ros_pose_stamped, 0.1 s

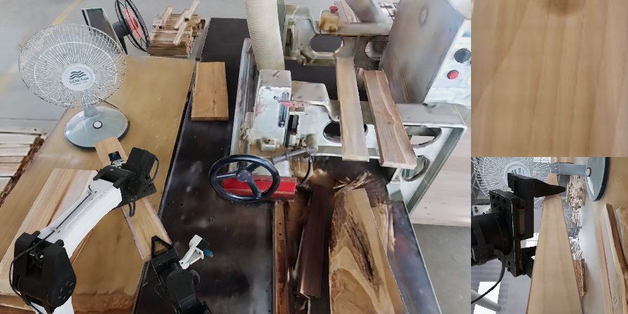R 280 16 208, 82 58 2, 1 1 -100, 22. L 441 142 205, 49 39 -78, 58 -81 -4, 95. Camera -157 -225 1019, 68 5 -73, 7 -100 0
right_pose: {position: {x: 0.2799, y: 0.0157, z: 0.2079}, orientation: {x: -0.623, y: 0.322, z: -0.328, w: 0.633}}
right_gripper: {position: 0.0221}
left_pose: {position: {x: 0.4413, y: 0.1415, z: 0.2047}, orientation: {x: -0.901, y: -0.281, z: -0.310, w: 0.117}}
left_gripper: {position: 0.0945}

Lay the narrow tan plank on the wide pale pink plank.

right_pose: {position: {x: 0.2789, y: 0.0155, z: 0.2232}, orientation: {x: -0.604, y: 0.311, z: -0.339, w: 0.651}}
right_gripper: {position: 0.0000}
left_pose: {position: {x: 0.4411, y: 0.1414, z: 0.2092}, orientation: {x: -0.900, y: -0.280, z: -0.315, w: 0.111}}
left_gripper: {position: 0.0946}
